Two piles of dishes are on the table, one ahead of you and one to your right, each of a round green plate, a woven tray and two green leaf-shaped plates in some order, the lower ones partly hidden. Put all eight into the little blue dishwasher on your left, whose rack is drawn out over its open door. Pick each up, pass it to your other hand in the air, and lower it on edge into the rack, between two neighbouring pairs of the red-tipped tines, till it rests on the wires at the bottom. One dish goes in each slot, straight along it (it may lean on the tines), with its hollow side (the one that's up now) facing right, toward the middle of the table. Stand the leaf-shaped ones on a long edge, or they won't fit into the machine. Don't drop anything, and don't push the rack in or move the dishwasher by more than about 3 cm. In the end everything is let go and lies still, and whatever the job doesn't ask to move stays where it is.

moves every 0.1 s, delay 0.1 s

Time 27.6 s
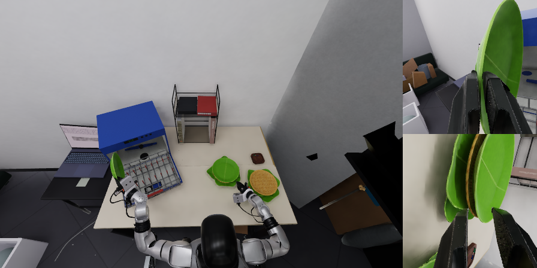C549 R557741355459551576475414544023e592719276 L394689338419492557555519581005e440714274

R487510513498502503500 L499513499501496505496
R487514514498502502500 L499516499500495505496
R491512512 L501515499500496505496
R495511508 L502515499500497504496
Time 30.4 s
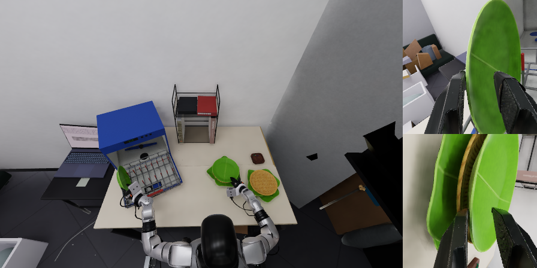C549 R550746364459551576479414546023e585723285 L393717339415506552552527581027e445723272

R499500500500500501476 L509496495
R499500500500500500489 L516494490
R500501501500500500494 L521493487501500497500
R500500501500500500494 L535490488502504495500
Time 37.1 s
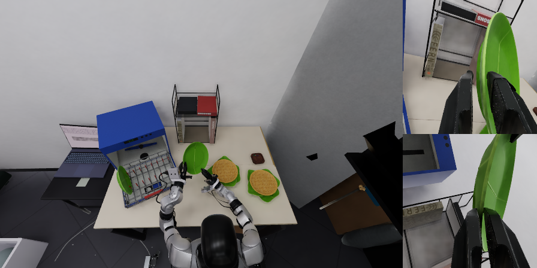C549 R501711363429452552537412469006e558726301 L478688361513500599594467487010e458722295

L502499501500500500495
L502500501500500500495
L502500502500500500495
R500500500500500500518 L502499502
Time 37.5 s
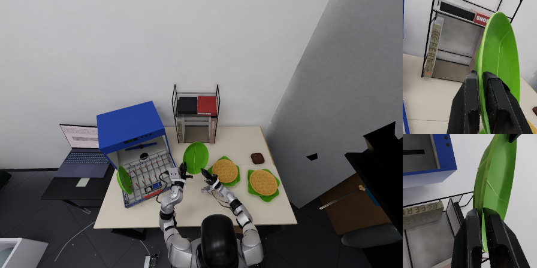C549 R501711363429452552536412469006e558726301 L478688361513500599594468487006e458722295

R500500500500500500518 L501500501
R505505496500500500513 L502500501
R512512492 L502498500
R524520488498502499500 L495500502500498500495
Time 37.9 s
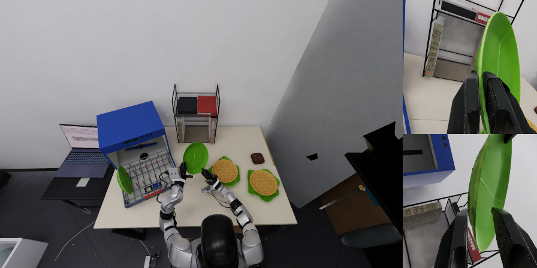C549 R502711362430451552538413469022e559726300 L478689362513500599594468488006e458722295

R532524487497504498500 L487502503500495500495
R546525492493508499500 L473506506499489500495
R557524498490511499500 L462506508500484500495
R567523501487514499500 L449508508500479502495
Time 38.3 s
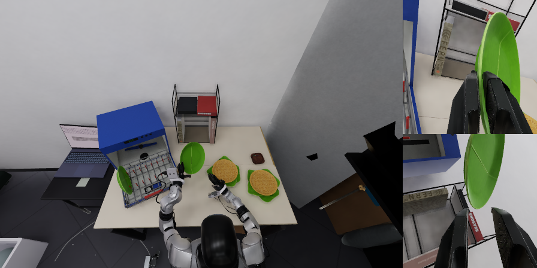C549 R515719359433455559534411471022e568730293 L472691363505502600595469496006e457722293

R569521501486514499500 L440508507500475503495
R571518496486514498500 L432508501501473506495
R572515491486514497500 L430506497502472507495
R571511483485513495500 L429502490503471510495
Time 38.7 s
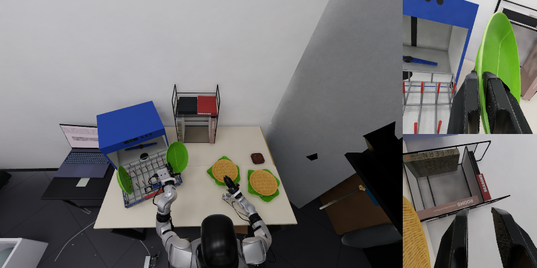C549 R540727359444469576527406481022e580729282 L451696364475504597593474525006e455724289

R570508479484512493500 L431498486503472512495
R567506473481509489500 L434493481504473515495
R564507469478507486500 L437490477504474517495
R562513470476506484500 L444485474504476519495
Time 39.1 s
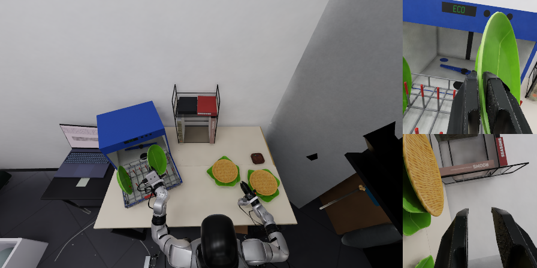C549 R565732351452493588513401500022e592720269 L428699358444498583583488555006e450724283

R561518473476505483500 L449482472504477521495
R566523477479507484500 L460479474503480520495
R572527478480510485500 L467479476503483520496
R570524478483511487500 L477480480502487517496
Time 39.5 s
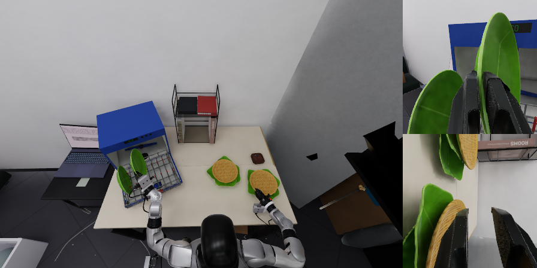C549 R586738343459525588494403525022e598706263 L411695349427482566567505574006e447723278

R566521475484511488500 L483482483502490515496
R556517475486510489500 L490484488502493512496
R549512475488509490500 L492487491501495510496
R538508479490507492500 L496490494501497506496
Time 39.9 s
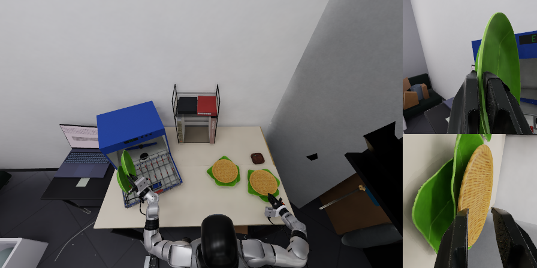C549 R604743337471541587486409539022e599703264 L405691344424471558556515581006e445722275

R531506482491506494500 L498492496501499503496
R521505487494504495500 L499493498
R515504490495503496500 L499493498
R512504492496502497500 L499493498
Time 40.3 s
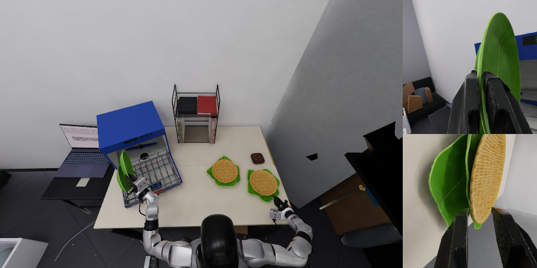C549 R611744334476547585485412544022e599701265 L405691343424469558555517582006e445722274

R511503493496502497500 L499493497
R511503493496503497500 L499493497
R510505492496503497500 L499493497
R510503494497503497500 L499493497
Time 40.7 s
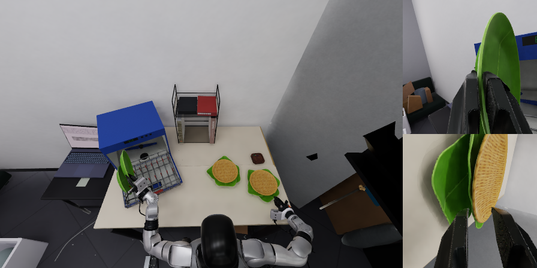C549 R611745333476548585485412545022e599701265 L405691343424469558555517582006e445722274

R511501495498502497500 L499493497
R510501495498502497500 L499495498
R511502494497503497500 L499497499
R510505492496503497500
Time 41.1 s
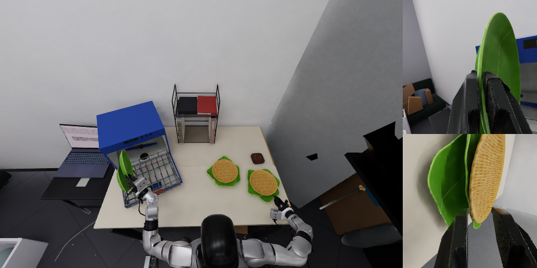C549 R611744334476547585484412544022e599701266 L405689343425468557555517582006e444722274

R510503494497503497500
R510501495497502497500
R510501495497502497500
R510501494497502497500
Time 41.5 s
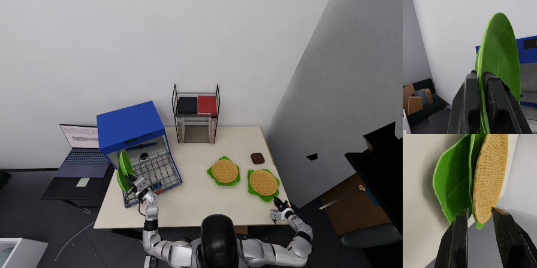C549 R611745334476547585484412545022e599701265 L405689343425468557555517582006e444722274

R511503492496503497500
R511503493497503497500
R511502494497503497500
R510501495498502497500
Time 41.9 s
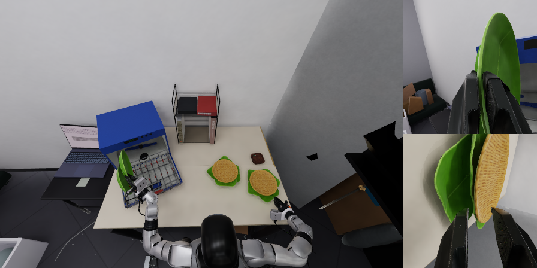C549 R611745333477548585484412545022e599701265 L405689343424468557555517582006e444722274

R510501495498502497500
R510501495497502497500
R511503493496503497500
R510504493496503497500
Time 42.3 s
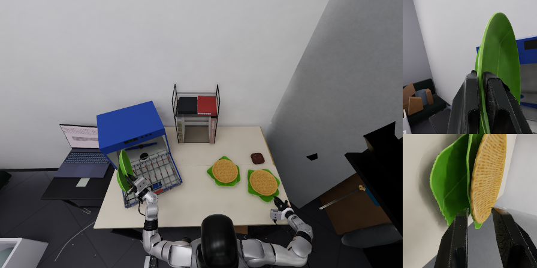C549 R611744334476547585484412545022e599701265 L405689342424467557555517582006e444722274

R510502494497503497500
R510501495498502497500
R511501495498502497500
R511501494497503497500
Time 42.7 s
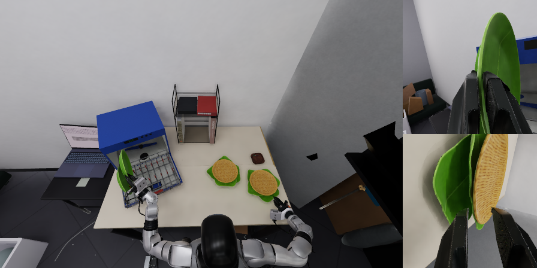C549 R611744334476547585484412545022e599701265 L405689342424467557555517582006e444722274

R510505492496503497500
R510503493497503497500
R510499497498502497500
R510500496498502497500
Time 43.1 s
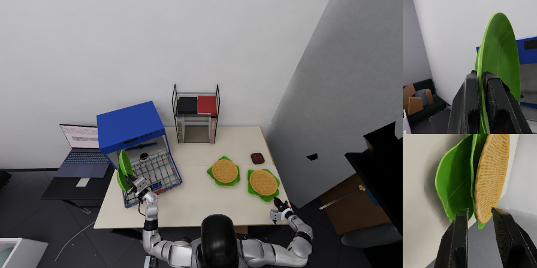C549 R611745333476548585484412545022e599701265 L405689342424467557555517582006e444722274

R510501495497502497500
R511504492496503497500
R511504492496503497500
R511503493497503497500
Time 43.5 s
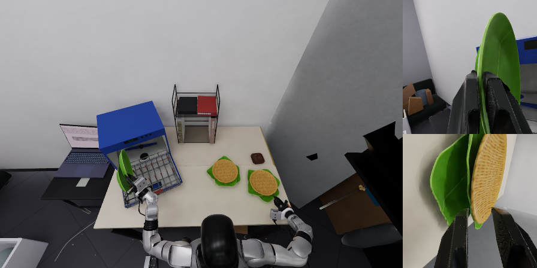C549 R611745334476547585484412545022e599701265 L405689342424467557555517582006e444722274

R510501495497502497500
R510502495497502497500
R510502494497502497500
R511504492496503497500
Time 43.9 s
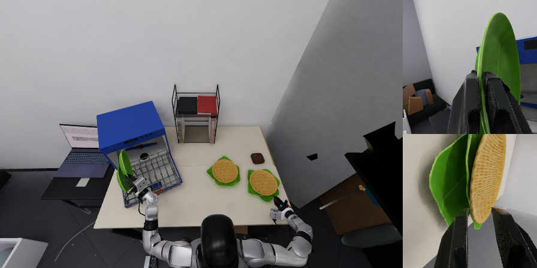C549 R611744334476547585484412544022e599701265 L405689342424467557555517582006e444722274

R511504492496503497500
R510503494497503497500
R510501495498502497500
R510501495498502497500
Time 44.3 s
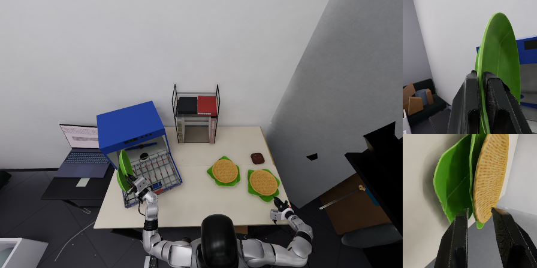C549 R611745333476548585484412545022e599701265 L405689342424467557555517582006e444722274

R511502494497502497500
R511504493496503497500
R510504493496503497500
R510504493496503497500
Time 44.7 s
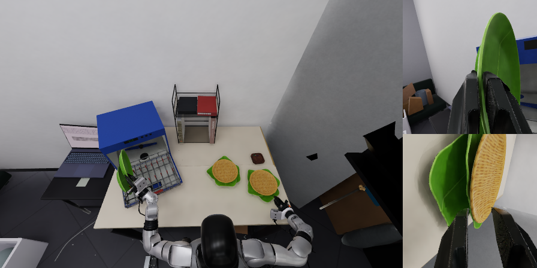C549 R611744334476547585484412545022e599701265 L405689342424467557555517582006e444722274

R510502494498502497500
R511501495498502497500
R510501494497502497500
R510504492496503497500
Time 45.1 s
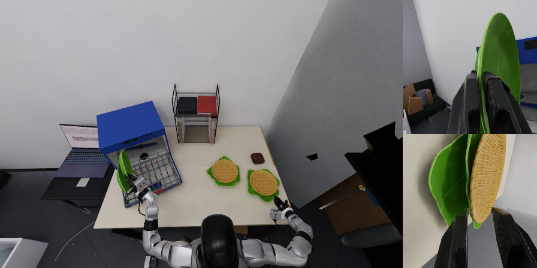C549 R611744334476547585484412544022e599701265 L405689342424467557555517582006e444722274

R510504493496503498500
R510501496498503497500
R511501495498503497500
R511503493497503497500
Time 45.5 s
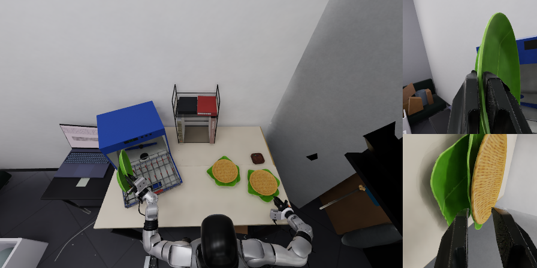C549 R611745334476548585484412545022e599701265 L405689342424467557555517582006e444722274

R510501495498502498500
R510501495498502498500
R510502494497503497500
R510506491496503497500
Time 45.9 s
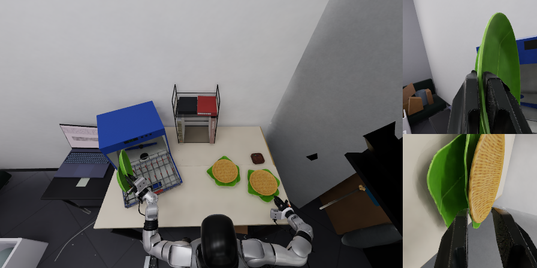C549 R611744334476547585484412544022e599701266 L405689342424467557555517582006e444722274

R510503494497503497500
R511499497498503497500
R510501495497502497500
R510501495497502497500
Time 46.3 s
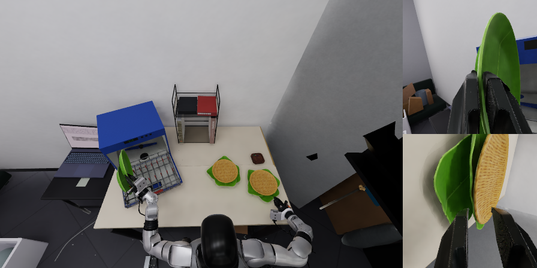C549 R611745333476548585484412545022e599701265 L405689342424467557555517582006e444722274

R511501495497503497500
R512503493497503497500
R511502493497503497500
R511502494497503497500
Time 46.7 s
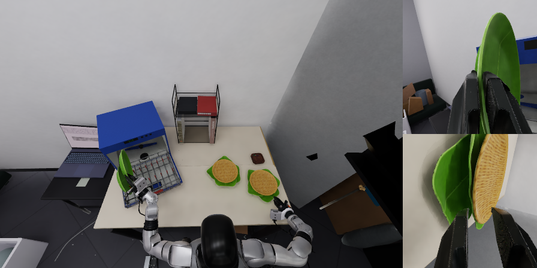C549 R611745334476548585484412545022e599701265 L405689342424467557555517582006e444722274

R510502494497503497500
R510500496498502497500
R510501495498502497500
R511501495497502497500
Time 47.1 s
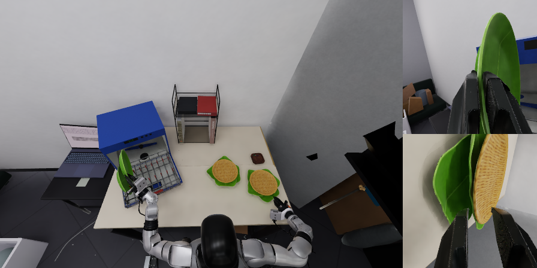C549 R611744334476547585485412545022e599701265 L405689342424467557555517582006e444722274

R511504492496503497500
R510504492496503497500
R510504493496503497500
R510500496498502497500
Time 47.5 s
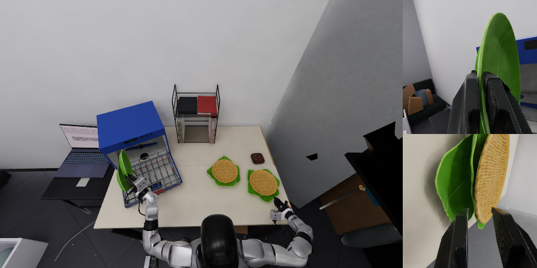C549 R611745333476548584485412546022e599701265 L405689342424467557555517582006e444722274

R511500496498502497500
R511502494497502496500
R511504492496503497500
R510504492496503497500
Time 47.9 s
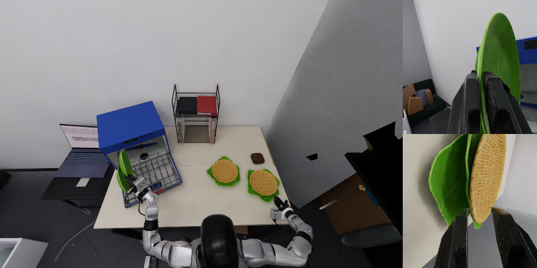C549 R611744334476547585484412545022e599701265 L405689342424467557555517582006e444722274

R510502494497502497500
R510501495498502497500
R511501495497502497500
R511504493496503497500
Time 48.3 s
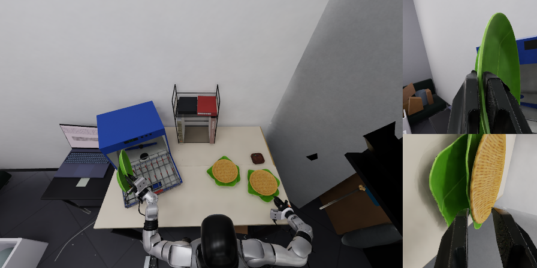C549 R611744334476547585484412544022e599701265 L405689342424467557555517582006e444722274

R510504493496503497500
R510504493497503497500
R510502495497502497500
R511501495498502497500
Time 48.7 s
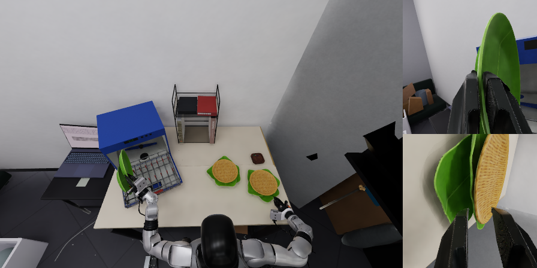C549 R611745334476548585485412545023e599701265 L405689342424467557555517582006e444722274

R511502494497502497500
R510505492496503497500
R510504492496503497500
R510503493497503497500
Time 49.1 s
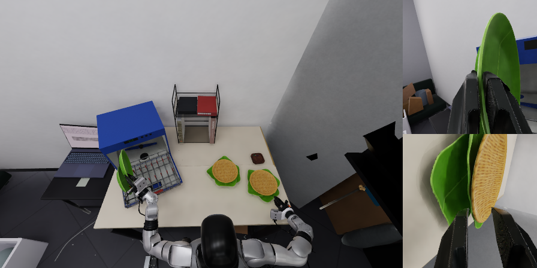C549 R611745333476548585484412545023e599701265 L405689342424467557555517582006e444722274

R510500496498503497500
R510500495498502497500
R510501495498502497500
R511501495497502497500
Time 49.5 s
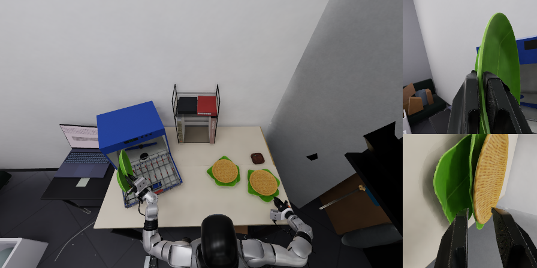C549 R611745334476547585484412545023e599701265 L405689342424467557555517582006e444722274

R511503493496503497500
R511504492496503497500
R510503493497503497500
R510500496498502497500
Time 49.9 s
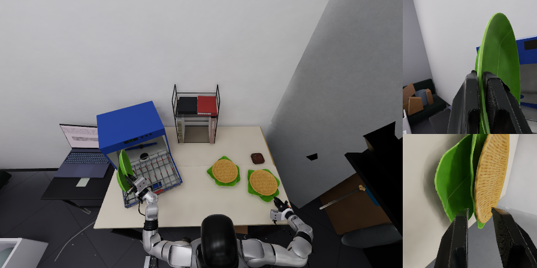C549 R611745333476548584484412546023e599701265 L405689342424467557555517582006e444722274

R510501495498502497500
R510501495497502497500
R511504493496503497500
R511504493496503497500
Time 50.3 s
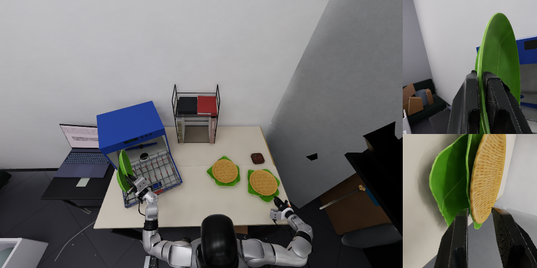C549 R611744334476547585484412544023e599701265 L405689342424467557555517582006e444722274

R511503493497503497500
R511503493497503497500
R510503493497503497500
R510502494497502497500
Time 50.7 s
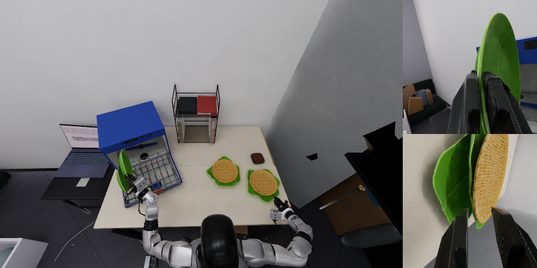C549 R611745333477548585484412545023e599701265 L405689342424467557555517582006e444722274

R510501495498502497500
R510500495498502497500
R511504492496503497500
R510504493496503497500
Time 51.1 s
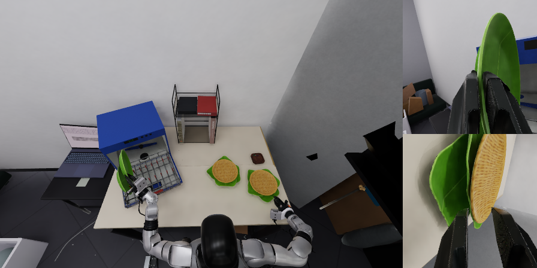C549 R611744334477547585484412544023e599701265 L405689342424467557555517582006e444722274

R510502494497503497500
R510501495497502497500
R511501495497502497500
R511501495497502497500
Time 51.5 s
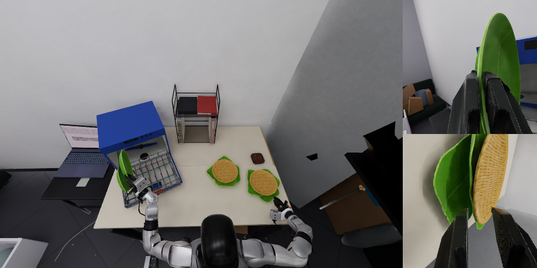C549 R611744334476547585484412544023e599701265 L405689342424467557555517582006e444722274

R511505492496503497500
R510504492496503497500
R510503493497503497500
R510501495498502497500
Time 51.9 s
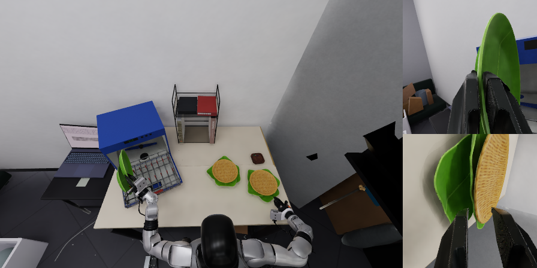C549 R611745333476548584485412546023e599701265 L405689342424467557555517582006e444722274

R511500496498502497500
R511502495497502497500
R511505492496503497500
R510505492496503497500
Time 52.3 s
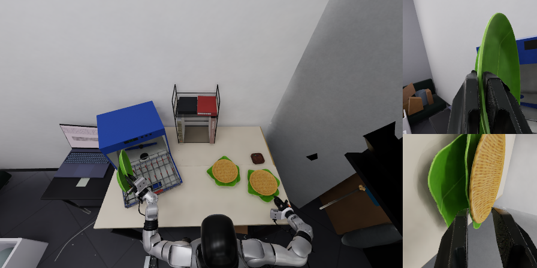C549 R611744334476547585484412544023e599701265 L405689342424467557555517582006e444722274

R510504492496503497500
R510501495497502497500
R510501495498502497500
R510501495497502497500
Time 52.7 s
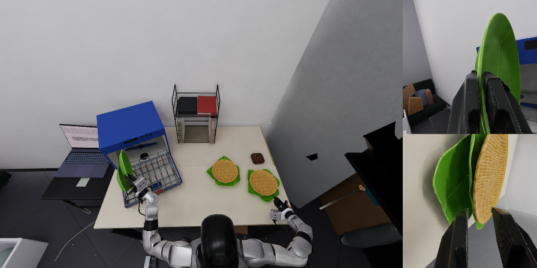C549 R611745334476547585484412545023e599701265 L405689342424467557555517582006e444722274

R511504493496503497500
R511504493496503497500
R511503493497503497500
R511503493497503497500
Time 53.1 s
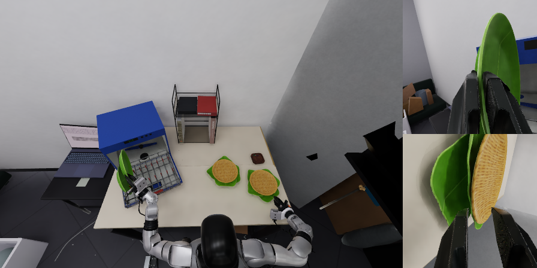C549 R611745334476547585484412545023e599701265 L405689342424467557555517582006e444722274

R510502494497503497500
R510501494497502497500
R510501495498502497500
R511501495498502497500
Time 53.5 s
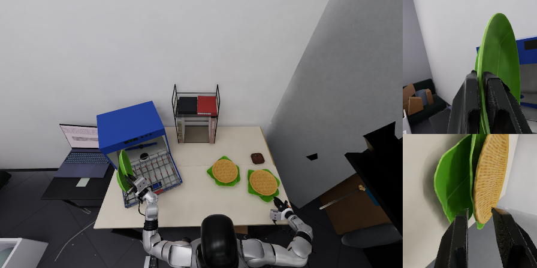C549 R611745334476547585484412545023e599701265 L405689342424467557555517582006e444722274

R511503493497503497500
R510504492496503497500
R510503493496503498500
R510500496498502497500
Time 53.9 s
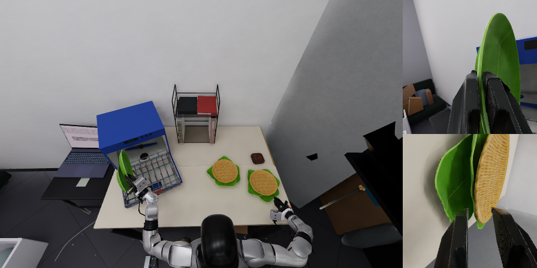C549 R611745333476548584484412545023e599701265 L405689342424467557555517582006e444722274

R511500495498502497500
R511503493497503497500
R510504493496503497500
R510503494497503497500
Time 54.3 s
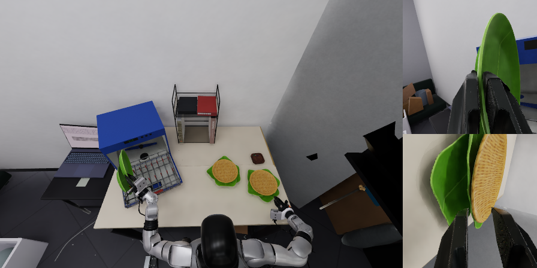C549 R611745334476547585484412545023e599701265 L405689342424467557555517582006e444722274

R510501495497502497500
R511501495497502497500
R510502494497502497500
R511504492496503497500
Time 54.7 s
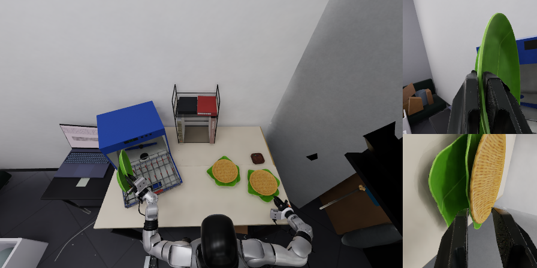C549 R611744334476547585484412544023e599701265 L405689342424467557555517582006e444722274

R511504492496503497500
R510502494497503497500
R510501495497502497500
R510501495498502497500
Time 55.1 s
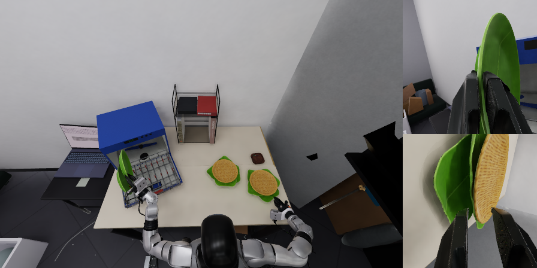C549 R611745333476548585485412545023e599701265 L405689342424467557555517582006e444722274

R510501495497502497500
R511504492496503497500
R511504492496503497500
R511503494497503497500
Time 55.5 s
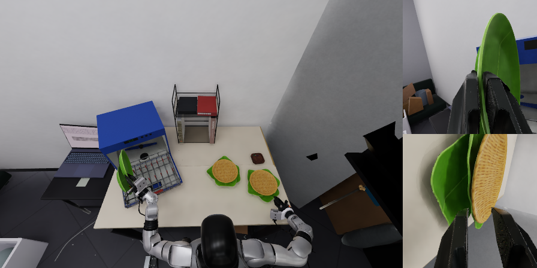C549 R611745334477547585484412545023e599701265 L405689342424467557555517582006e444722274

R510502495497502497500
R510502494497502497500
R510504493497503497500
R510504492496503497500
